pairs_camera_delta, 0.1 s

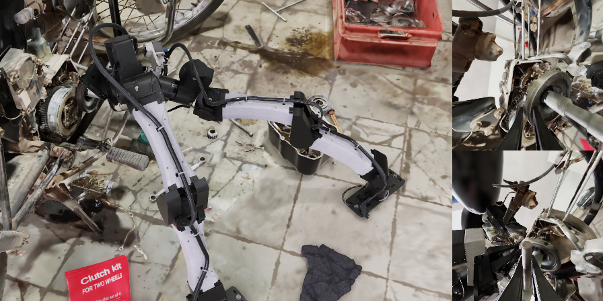R -262 -188 1265, -92 -24 -31, -36 22 91, 10. L -330 -165 1207, -74 -12 67, 53 51 68, 13. Camera 1261, 0 -65 -76

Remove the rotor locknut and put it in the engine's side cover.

R: position x=+0 y=+7 z=+6 rotation rx=-11.2 ry=-0.5 rz=+1.2 grip=-10 | L: position x=-1 y=-5 z=+7 rotation rx=-0.6 ry=+0.4 rz=+1.7 grip=-13
